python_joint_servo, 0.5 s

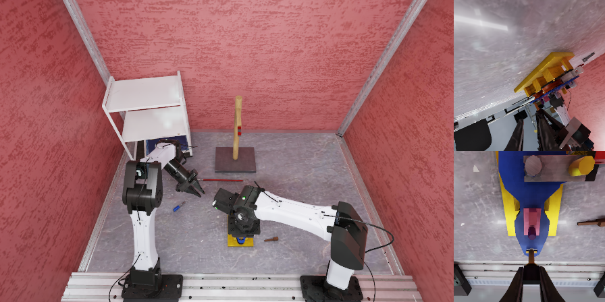R joints 63 105 85 -70 -2 63, 149 0 113, -4 1 -100, 0 -100 -1, 18. L joints -5 127 96 -88 45 -17, 317 162 94, -40 -67 -62, 53 -72 44, 16. Camera -116 57 901, 63 0 -77, 1 -100 1
right.servo_j([1.100, 1.828, 1.486, -1.227, -0.043, 1.092])
right.gripper.move(0.018)
left.servo_j([-0.079, 2.212, 1.679, -1.539, 0.777, -0.296])
left.gripper.move(0.016)

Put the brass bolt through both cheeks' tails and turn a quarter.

right.servo_j([1.103, 1.831, 1.468, -1.214, -0.043, 1.093])
right.gripper.move(0.004)
left.gripper.move(0.015)
